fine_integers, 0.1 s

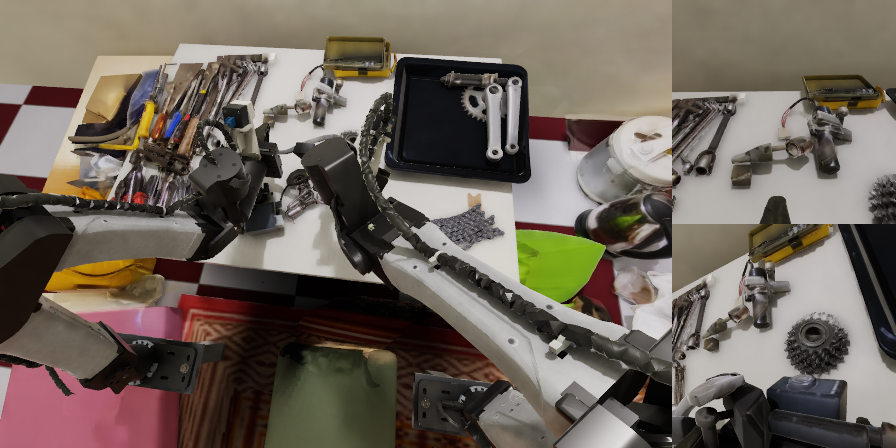R 378 -42 146, 81 18 -56, -10 -90 -43, 77. L 442 121 130, 98 -6 -18, -5 -100 2, 0. Camera 102 -84 618, 32 9 -94, 12 -99 -6
37836,-4191,14571,-24755,4083,-12330,7740,44181,12081,12972,23749,-431,19802,0

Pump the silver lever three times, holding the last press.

38018,-4104,15067,-24546,4136,-12471,3676,44013,12308,11672,24324,-719,19454,49
